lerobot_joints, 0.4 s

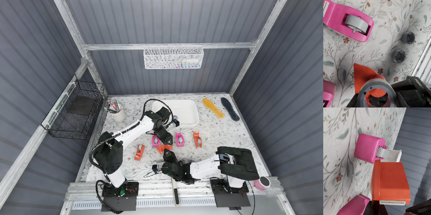R joints 82 103 39 24 55 -65, 188 42 82, 87 32 -39, 31 27 91, 9. L joints -40 97 80 -60 25 15, 224 25 140, -15 -43 -89, -82 -45 36, 42. Camera -121 66 886, 63 0 -77, -2 -100 -1
{"right_j1.pos": 81.6, "right_j2.pos": 102.7, "right_j3.pos": 39.0, "right_j4.pos": 23.9, "right_j5.pos": 54.7, "right_j6.pos": -65.3, "right_grip.pos": 9, "left_j1.pos": -40.0, "left_j2.pos": 97.4, "left_j3.pos": 80.1, "left_j4.pos": -60.3, "left_j5.pos": 25.0, "left_j6.pos": 14.8, "left_grip.pos": 44}

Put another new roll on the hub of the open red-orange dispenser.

{"right_j1.pos": 81.6, "right_j2.pos": 102.7, "right_j3.pos": 39.0, "right_j4.pos": 23.9, "right_j5.pos": 54.7, "right_j6.pos": -65.2, "right_grip.pos": 0, "left_j1.pos": -40.6, "left_j2.pos": 98.4, "left_j3.pos": 79.6, "left_j4.pos": -60.2, "left_j5.pos": 24.5, "left_j6.pos": 14.2, "left_grip.pos": 0}
